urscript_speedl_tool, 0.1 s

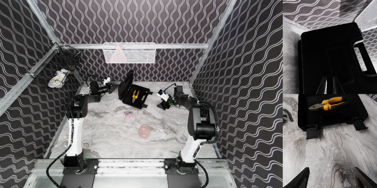R 155 714 485, -61 70 38, 53 1 85, 75. L -214 680 637, 93 0 36, 10 -96 -26, 13. Camera 799, 0 78 63, 100 0 0

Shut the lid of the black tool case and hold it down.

speedl(in_tool([0.000, 0.000, 0.000, 0.00, 0.00, 0.00]), a=5) # right
rq_move(49) # right
speedl(in_tool([0.006, 0.043, 0.127, -0.04, 0.01, 0.04]), a=5) # left
rq_move(221) # left
